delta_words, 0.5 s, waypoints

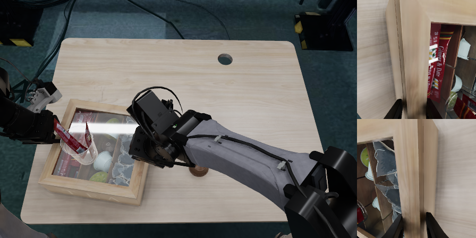R -65 644 250, -39 90 20, 89 42 -16, 31. L -275 644 284, 44 90 2, 89 -43 -14, 32. Camera 727, 3 88 47, 100 -3 0

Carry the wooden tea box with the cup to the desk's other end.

R up 28 tipright 1 close 10 L up 24 away 2 tipaway 1 tipleft 1 close 11
